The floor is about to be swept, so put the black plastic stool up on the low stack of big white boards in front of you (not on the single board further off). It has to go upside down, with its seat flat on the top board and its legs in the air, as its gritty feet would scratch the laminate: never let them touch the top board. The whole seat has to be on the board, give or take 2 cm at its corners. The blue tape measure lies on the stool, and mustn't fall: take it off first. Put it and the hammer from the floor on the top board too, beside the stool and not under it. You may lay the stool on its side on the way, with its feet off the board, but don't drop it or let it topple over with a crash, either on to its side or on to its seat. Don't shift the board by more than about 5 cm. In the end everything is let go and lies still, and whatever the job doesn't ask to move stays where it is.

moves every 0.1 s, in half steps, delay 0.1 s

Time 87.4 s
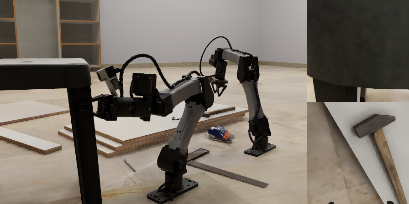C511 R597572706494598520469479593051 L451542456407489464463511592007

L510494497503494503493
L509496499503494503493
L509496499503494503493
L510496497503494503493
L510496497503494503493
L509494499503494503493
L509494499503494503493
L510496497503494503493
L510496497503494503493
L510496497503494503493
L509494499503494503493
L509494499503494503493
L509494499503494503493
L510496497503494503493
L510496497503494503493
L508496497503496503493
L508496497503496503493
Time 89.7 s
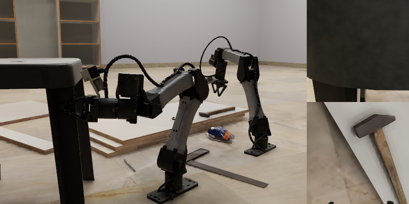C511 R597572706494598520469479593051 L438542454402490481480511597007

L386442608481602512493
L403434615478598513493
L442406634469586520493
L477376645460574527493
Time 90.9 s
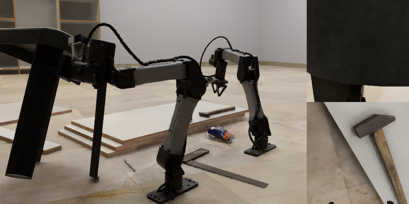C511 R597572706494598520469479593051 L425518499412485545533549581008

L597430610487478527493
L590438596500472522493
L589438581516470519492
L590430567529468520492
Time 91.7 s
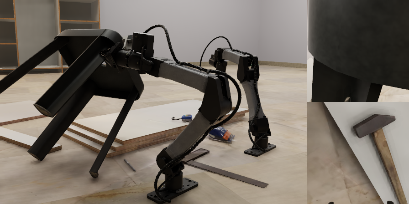C511 R597572706494598520469479593051 L457514549419484556525578558012

L599318454616478538490
L597314447626482533490
L603320460627482531490
L618332487623484532490
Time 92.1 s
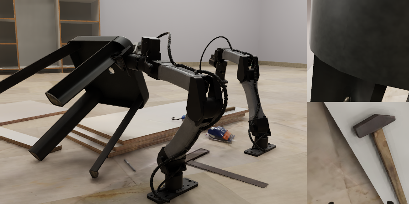C511 R597572706494598520469479593051 L463517559420485558521583551012

L640346519612490536490
L661358551602496541490
L681368575591502548490
L698378599580506554490
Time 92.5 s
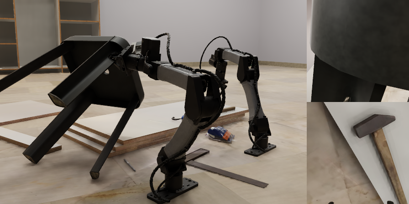C511 R597572706494598520469479593051 L461517558416484551516583553012

L712390624565508559490
L723402645550510566490
L730424671528514573490
L734446694507516578490
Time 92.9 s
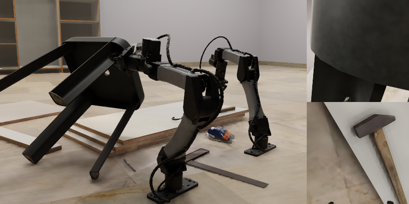C511 R597572706494598520469479593051 L461518559416484552516584551012

L737472721483520583490
L740500746459524589490
L743524772442528596490
L744548797424534599490
L744564824413538606490
L745564823413538606490
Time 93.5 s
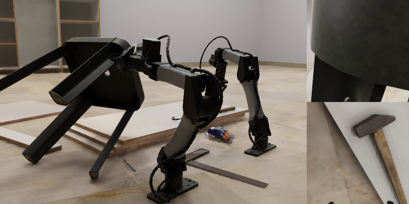C511 R597572706494598520469479593051 L462518560416484552515585551012

L745562823413538604490
L743562822413538604490
L744562820413536604490
L744560820413536604490
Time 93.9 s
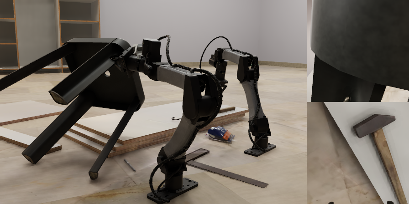C511 R597572706494598520469479593051 L462519560416484552515585550012

L743576845403540609490
L744576843403540609490
L744576843404540607490
L742576843404540607490
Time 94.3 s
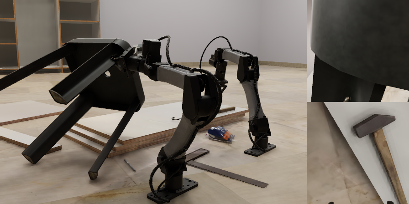C511 R597572706494598520469479593051 L462519560416484553515586549012

L742576843404540607490
L743574841406540607490
L743574841406540607490
L742576843404540607490
L743578845402542606490
L746578848399544607490
L746580853399546607490
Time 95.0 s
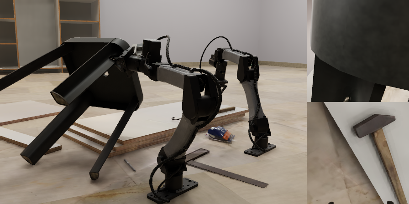C511 R597572706494598520469479593051 L461518559415484550514585551012

L746580853397546606490
L748580856397548606490
L748580856397548606490
L500500500500500500490
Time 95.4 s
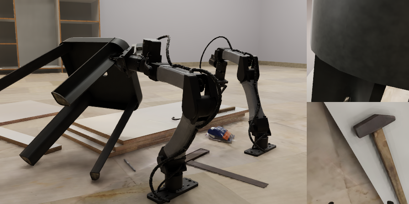C511 R597572706494598520469479593051 L461518559414484548513585552012

hold
L501494498
L498476493516498502490
L496458483536496501490
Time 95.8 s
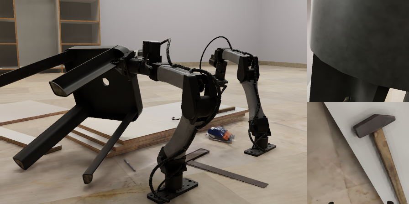C511 R597572706494598520469479593051 L463524560416493553514593535013

L491442477549492500490
L490430475560492499490
L490422475566492500490
L490418475570492501490
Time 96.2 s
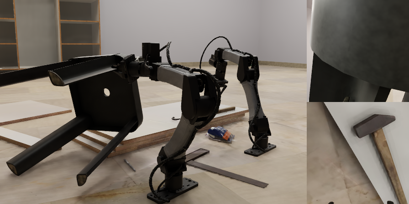C511 R597572706494598520469479593051 L463528560416499555514596523013

L490416475571492499490
L490416475573492500490
L490416475573492500490
L490416475573492500490
L490416475573492500490
L490416475573492500490
L490416475573492500490
L492416476570492501490
L493418478570494501490
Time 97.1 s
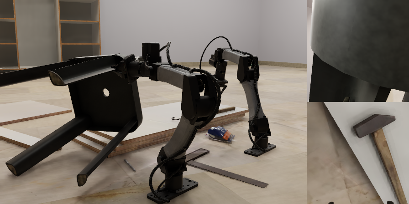C511 R597572706494598520469479593051 L462528560416498554514596524013

L496422483566498502490
L500428489561500502490
L504432495557504502490
L507434498554506504490
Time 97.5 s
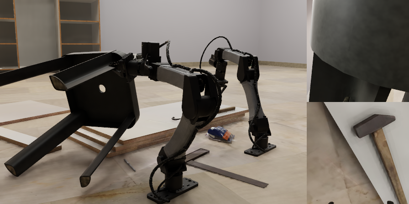C511 R597572706494598520469479593051 L461526558413496549512594531013

L507436498554506504490
L507436498554506504490
L510450497550506504490
L513462494545504506490
L520470493541506509490
L529476492537508510490
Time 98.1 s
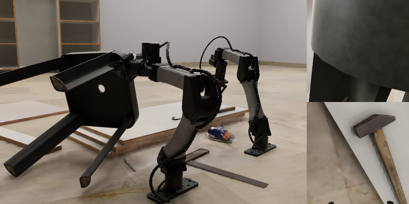C511 R597572706494598520469479593051 L461527557413494548511594531013

L537476493536510512490
L541474492536512514490
L539472487537508514490
L536466479540506513490
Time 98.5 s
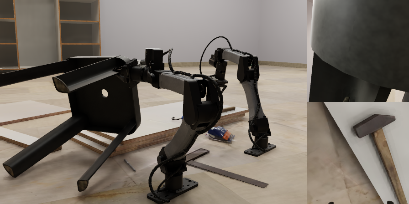C511 R597572706494598520469479593051 L465532557415493552509596527013

L533466476543502510490
L528464472547498507490
L528466483547498505490
L528468494545502504490
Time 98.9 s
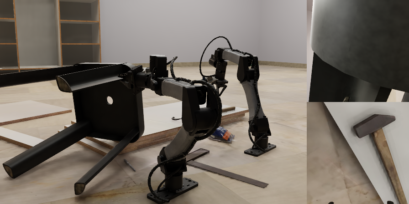C511 R597572706494598520469479593051 L469538556417493555506598521013

L537466514544512504490
L547464533544522504490
L563466565536536507490
L580466595530550511490
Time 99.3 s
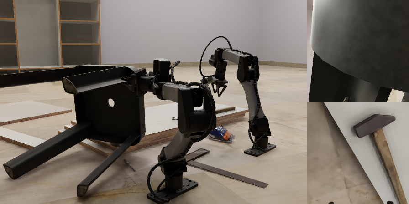C511 R597572706494598520469479593051 L472540557416491553503598521013

L591466620521558517490
L603466640513566522490
L603460644508566531490
L602456642501562537490
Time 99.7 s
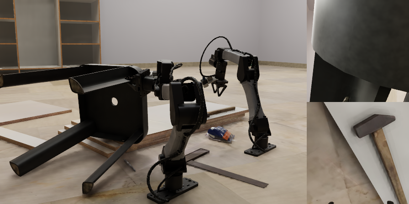C511 R597572706494598520469479593051 L476540565417488555501597522013

L590450629498552540490
L578444615494542543490
L569442601494534543490
L562438590494528543490
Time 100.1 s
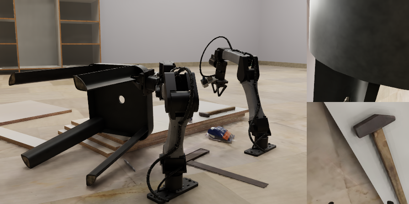C511 R597572706494598520469479593051 L479540577421485560495598518011

L564432584495528541490
L567430583493530540490
L572424587494536538490
L577424591495540536491
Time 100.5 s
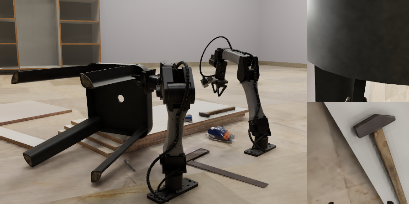C511 R597572706494598520469479593051 L479539583420484558489599512010

L580422595495542535491
L581422595495546535491
L576426593497546531491
L570430591497546531491
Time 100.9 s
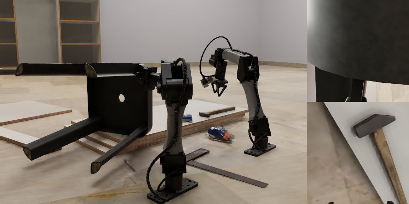C511 R597572706494598520469479593051 L481537589420485558484599505010

L563448588491546529491
L555464587485544528491
L543492583473542526491
L534518584462540526491
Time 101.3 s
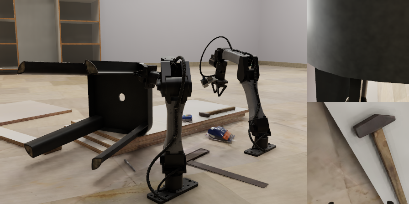C511 R597572706494598520469479593051 L480536595421486559484599501009

L526546578450538526492
L521572574439534524492
L519594569429534522492
L516612566421532521493
